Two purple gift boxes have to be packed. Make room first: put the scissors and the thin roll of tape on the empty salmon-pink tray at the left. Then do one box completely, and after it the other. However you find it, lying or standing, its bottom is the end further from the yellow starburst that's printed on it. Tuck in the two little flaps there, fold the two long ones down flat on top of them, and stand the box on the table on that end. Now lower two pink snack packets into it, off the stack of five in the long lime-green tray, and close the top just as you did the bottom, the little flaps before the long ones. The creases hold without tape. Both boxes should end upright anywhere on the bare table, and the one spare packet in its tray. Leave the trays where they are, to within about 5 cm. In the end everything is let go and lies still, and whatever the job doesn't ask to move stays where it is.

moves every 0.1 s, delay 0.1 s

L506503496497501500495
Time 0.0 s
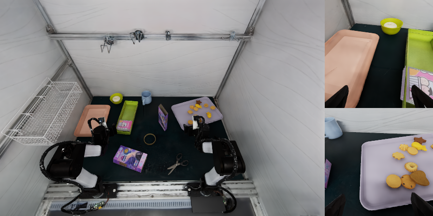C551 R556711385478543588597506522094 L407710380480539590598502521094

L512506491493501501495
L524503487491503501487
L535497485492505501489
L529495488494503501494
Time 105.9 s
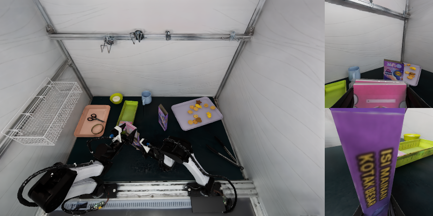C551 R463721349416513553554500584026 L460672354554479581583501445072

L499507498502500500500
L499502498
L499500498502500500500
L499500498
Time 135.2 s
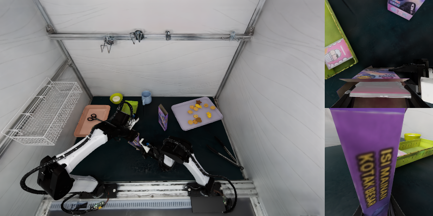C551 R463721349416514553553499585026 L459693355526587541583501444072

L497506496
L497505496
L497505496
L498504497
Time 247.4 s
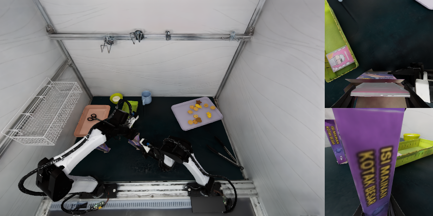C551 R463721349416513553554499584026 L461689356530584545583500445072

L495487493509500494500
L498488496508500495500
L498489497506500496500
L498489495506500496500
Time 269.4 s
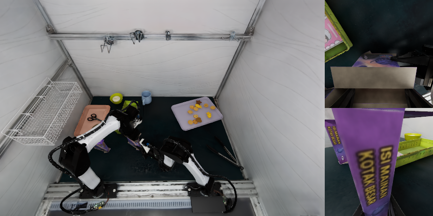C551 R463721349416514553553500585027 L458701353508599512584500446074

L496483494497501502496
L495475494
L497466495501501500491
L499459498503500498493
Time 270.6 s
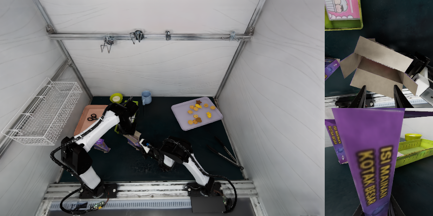C551 R463721349416513552553499585027 L456690350502600506600498496039

L508484511504416485484
L508484511504415485489
L508484511505437487494
L508484511506459490500
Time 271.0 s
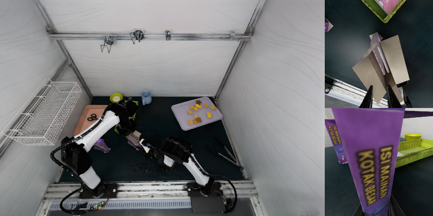C551 R463721349416513552553499585027 L456690350502600506576495565021

L508484511507477492500
L508484511508487493500
L508484511508492493500
L508484511508494493500
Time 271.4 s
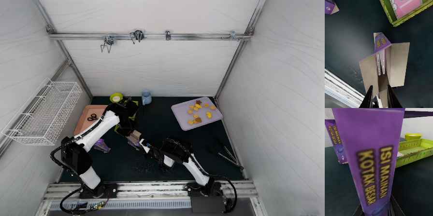C551 R463721349416513552553500585027 L456690350502600506558494581021

L508485510508496494500
L506487507506498495500
L503490503504499496500
L502492501503500497500
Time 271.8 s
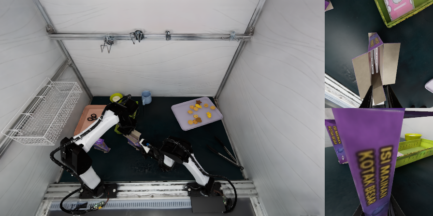C551 R463721349416513552553500585027 L458688353505599511554488583021

L501495499
hold
hold
L500502499
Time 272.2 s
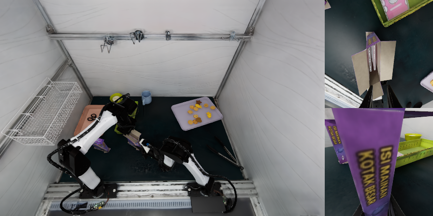C551 R463721349416513552553500585027 L458685353507599514554485583021

L500502499
L499502499
L499502500
L500502500
L500502500
L499502500
L500502500
L504502501497502496500
L508502502495503491500
L510502507493505484495
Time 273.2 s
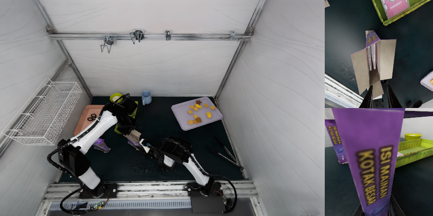C551 R463721349416514552553500585027 L459685353509599512554485583021

L510502513491505479495
L509502519490506476492
L511502521490508475495
L511501521490509474495
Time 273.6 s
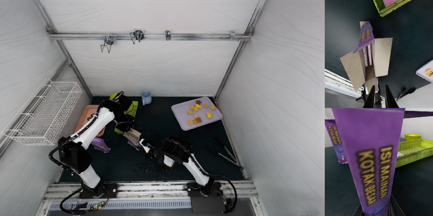C551 R463721349416514552553500585027 L460686356527596504553482583013

L510500520490509473500
L508500520490508473500
L506500518489508474500
L504508517490508479492
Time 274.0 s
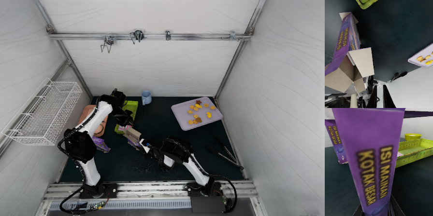C551 R463721349416514552553500585027 L461687365549587494552476582009

L502515516490507484492
L500527508489505493500
L498536503489503501500
L498527498491502502500
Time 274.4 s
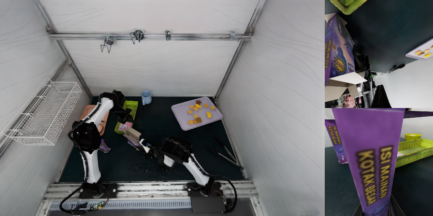C551 R463721349416514552553500585027 L461693371559579485553476581000

L498529497490501504500
L498536497488501506500
L497541496487500507500
L495541495487499507500
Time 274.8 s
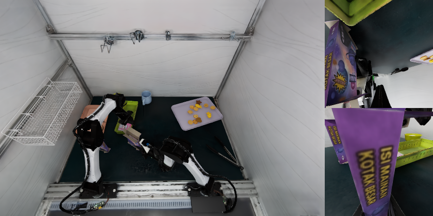C551 R463721349416514552553500585027 L460701371557580478554484582000

L493527489491500505500
L491517484494499503500
L489511479495499502500
L487504477496500502500
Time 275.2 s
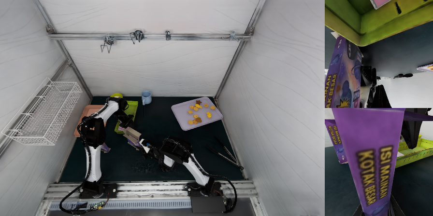C551 R463721348416513552552499585027 L459710369554580472555492583000

R500500502 L489493479497500501500
R500500504 L490489479496501501500
R501500505 L492485481495500501500
R502500506499503501500 L493481482495500501500
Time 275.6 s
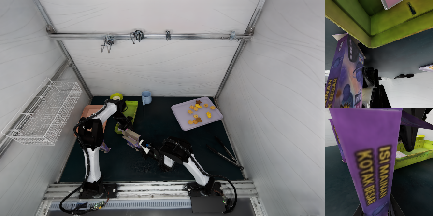C551 R462721347414513550550498587027 L458710367554580474555490583000

R502500506499503501500 L494478483495500501500
R501500506 L494477484495500500500
R501500506 L497477489496500499500
R501500505 L499477493498500498500
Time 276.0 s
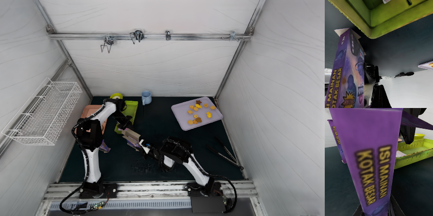C551 R462721347415513550551500586027 L457707366554580475555489583000

R501500505 L503478499499499497500
R501500504 L506479503500499496500
R501500503 L507474502502499494500
L507471501503499493500
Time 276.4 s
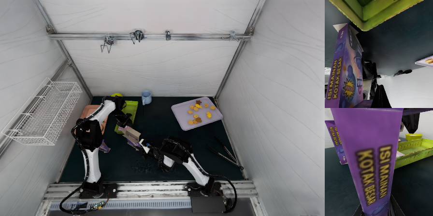C551 R462721348416513552553501585026 L458702369555580478555485582000

L504466500507500494514
R500500498 L502457500512500495506
R500500498 L500462495514499503512
R500500498 L500471489515497510507
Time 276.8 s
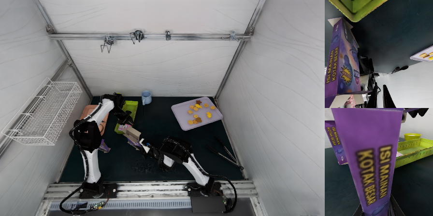C551 R463721349416513553553501585026 L459695370558580484554477581008

R500501498 L499485482512495517523
R500501497 L501496476509493522517
R500501498 L500500476508491525526
R500501498 L497500477509489526518
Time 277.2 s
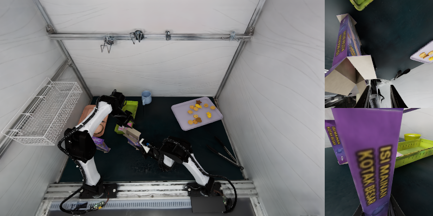C551 R463721349416513553553500585026 L461688363546589495557474578034

R500501498 L495498477510488526528
R500501498 L494497478510488525519
R500501498 L492498486508489519510
R500501497 L492500489506490516516
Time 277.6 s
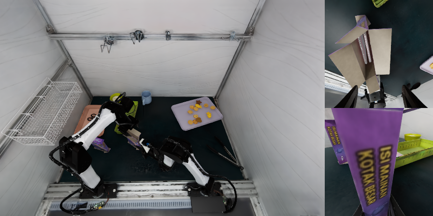C551 R463721349416513553553500585026 L463687353525597505559481578066

R500501498 L493501490505491514516
R499501498 L495501488504492513509
R499501498 L497498488504494511500
R499500498 L494498491503494508500
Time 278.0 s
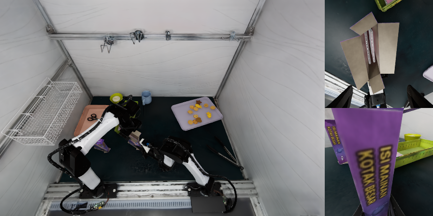C551 R463721349416513553553500585026 L464687350514599510557484580081

R499500498 L492499493502495506507
R499500498 L494499493501496504507
R499500498 L497499492501497504500
R499500498 L499499491500497503500
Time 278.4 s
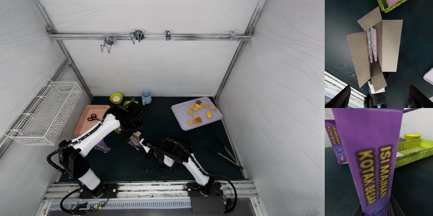C551 R463721349416513553553500585026 L465687348510599513556484581088

R499500498 L499499490500497503500
L497499493500497503500
L495499494500498503500
L493499496500498503500
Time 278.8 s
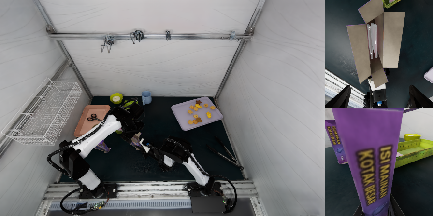C551 R463721349416513553553500585026 L466687347510599513555484582088

L493499497501498503500
L493499497501498503500
L493499497501499503500
L495499497
